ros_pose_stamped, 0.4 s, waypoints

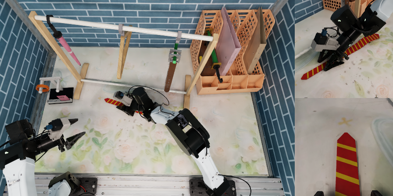R 396 129 14, 26 82 -51, 95 -30 0, 45. L 216 246 230, 54 -76 -35, -82 -58 0, 60. Camera 53 -17 922, 38 0 -92, 1 -100 0
right_pose: {position: {x: 0.3956, y: 0.1294, z: 0.0144}, orientation: {x: -0.701, y: -0.513, z: -0.399, w: 0.295}}
right_gripper: {position: 0.0455}
left_pose: {position: {x: 0.2156, y: 0.2461, z: 0.2303}, orientation: {x: 0.729, y: -0.379, z: 0.507, w: 0.261}}
left_gripper: {position: 0.0596}

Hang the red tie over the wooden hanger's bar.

right_pose: {position: {x: 0.3990, y: 0.1337, z: 0.0114}, orientation: {x: -0.698, y: -0.513, z: -0.405, w: 0.295}}
right_gripper: {position: 0.0464}
left_pose: {position: {x: 0.2155, y: 0.2460, z: 0.2302}, orientation: {x: 0.728, y: -0.379, z: 0.507, w: 0.262}}
left_gripper: {position: 0.0595}
